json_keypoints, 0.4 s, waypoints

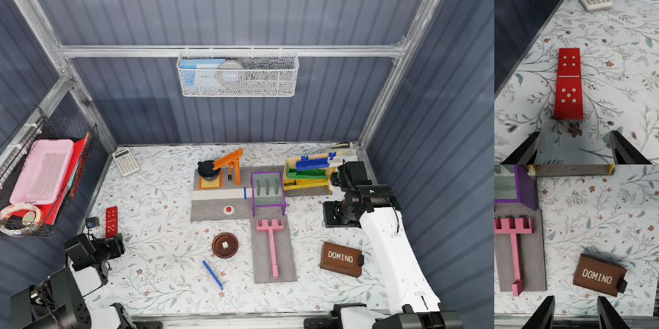R 253 -297 216, 31 1 -95, 1 -100 -1, 39. L 282 429 46, 77 20 -60, 26 -97 0, 64. Camera -113 -45 925, 63 0 -78, -2 -100 -1
{"right": {"points": [216.7, -298.3, 330.2, 253.2, -267.1, 216.3, 253.7, -326.2, 215.7]}, "left": {"points": [189.6, 404.8, 118.8, 292.9, 388.7, 46.5, 271.4, 469.7, 46.4]}}

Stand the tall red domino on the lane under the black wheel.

{"right": {"points": [216.8, -298.4, 330.6, 253.5, -266.9, 216.7, 253.9, -326.9, 216.1]}, "left": {"points": [187.1, 407.6, 115.4, 289.2, 393.7, 41.2, 265.9, 473.2, 40.5]}}
